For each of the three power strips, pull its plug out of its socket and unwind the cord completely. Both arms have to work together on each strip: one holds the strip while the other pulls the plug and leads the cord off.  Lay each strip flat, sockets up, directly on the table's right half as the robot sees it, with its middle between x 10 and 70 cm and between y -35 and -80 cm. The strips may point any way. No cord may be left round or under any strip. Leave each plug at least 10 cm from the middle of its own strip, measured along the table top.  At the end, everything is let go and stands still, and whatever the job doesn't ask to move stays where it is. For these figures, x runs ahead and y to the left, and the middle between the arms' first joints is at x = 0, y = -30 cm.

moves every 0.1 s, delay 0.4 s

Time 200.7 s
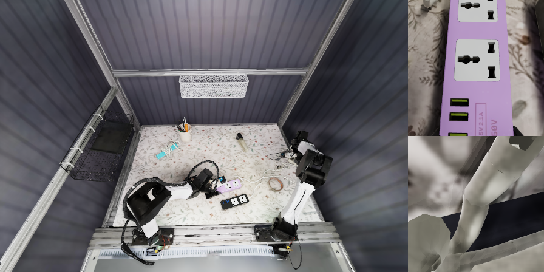C551 R664724383562578509512480597000 L520725330566573518526500404049

R472435501504501497500
R475443496503502498500
R475450491
R475451492
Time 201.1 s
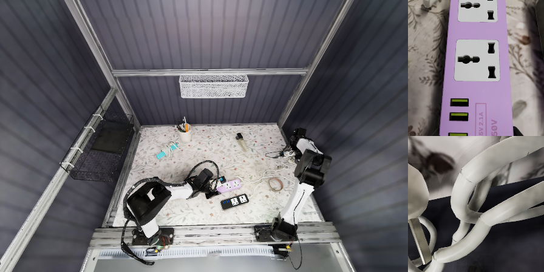C551 R658717382561579506512483598000 L520725330566573518526500404049

R474448493
R479455495503500499500
R486464493503500499500
R493473492
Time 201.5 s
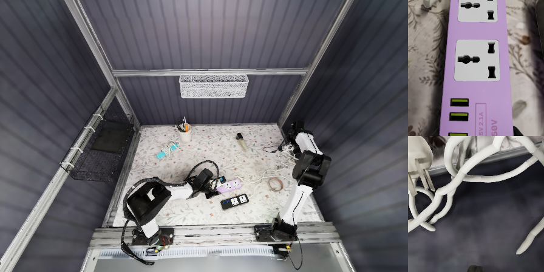C551 R652705384562578507512482598000 L520725330566573518526500404049

R494476493502501498500
R495476495503501498500
R495476496504501498500
R496477498504500498500
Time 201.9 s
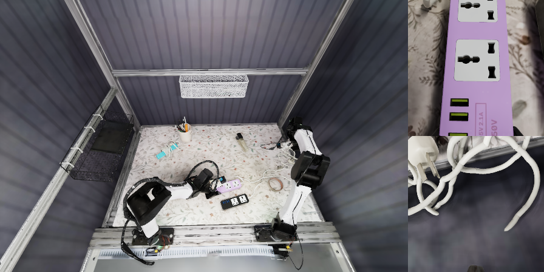C551 R647698384562578507511482598000 L520725330566573518526500404049

R497482500504500498500
R497492501
R498501501
R499505500
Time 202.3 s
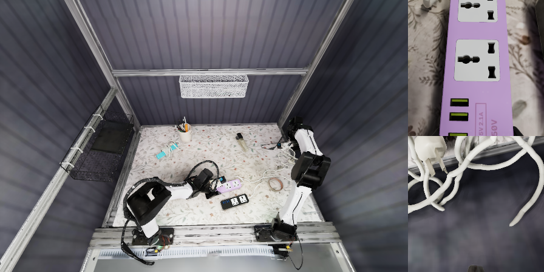C551 R647696382562578506513482598000 L520725330566573518526500404049

R500506500
R501505500
R501505500
R500505500
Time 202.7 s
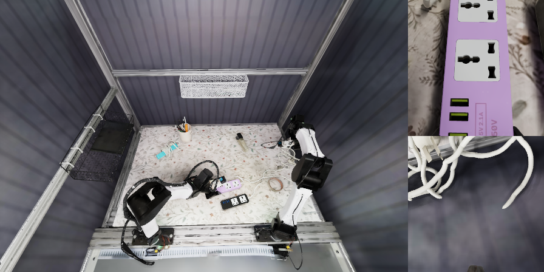C551 R646691382564577509512479597000 L520725330566573518526500404049

R501505500
R500505500
R500505500
R500505500
R500505500 L499501499499500501520
R500505500 L499501499499500501520
R500504500 L499501500499500501518
R500500500 L500500500500500500500
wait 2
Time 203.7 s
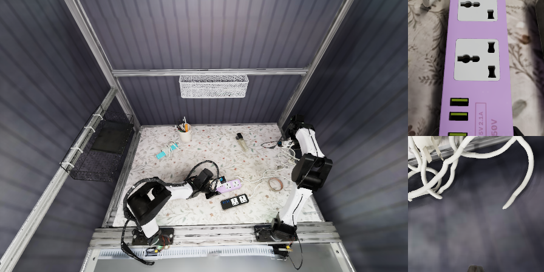C551 R646691382564577509512479597000 L519726329564575517526499404058

hold
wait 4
R500498501
R500498501
hold
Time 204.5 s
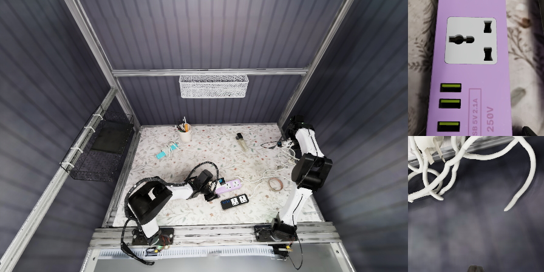C551 R646692382563577508512480597000 L518728328563576516526498403067

hold
hold
R492492500 L495487499
R484484500 L490474498
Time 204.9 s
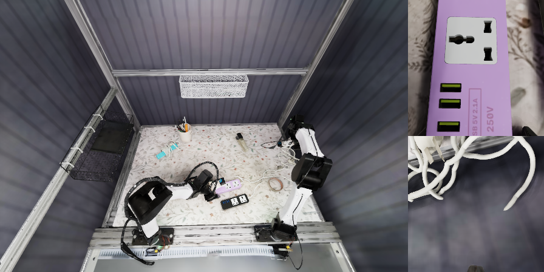C551 R646691382563577508512480597000 L518728328563576516526498403067

R473474499502501501500 L484457496
R465469497502501502500 L482441496
R460470489505505510522 L487425503505500494513
R458470482508508516522 L495414508508501491513
R457475475513512527516 L502410512509502489507
R453476471517515534500 L506410514510502489500
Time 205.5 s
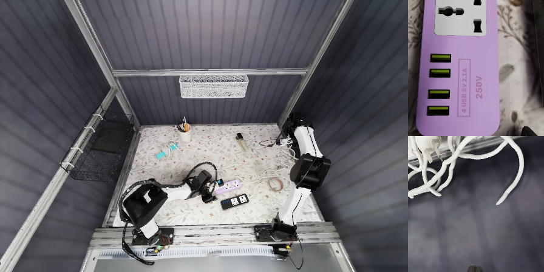C551 R641686384563577510511478597000 L513727324557582511527494404067

R450473470522516539500 L497419519511500491500
R449472472524517540500 L487427523512498494500
R453477473523516539500 L468441537516494499500
R456483478521515538500 L455450548520491503500
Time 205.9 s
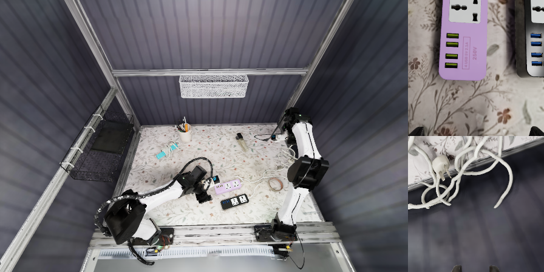C551 R629680382552584512521473594021 L506712323554584510529493404080

R457486485520513536500 L443457558523489507500
R459484490521513534500 L438460564526489510500
R460481492522512533500 L436460568529489511500
R461478492522512533500 L435460571530489513500
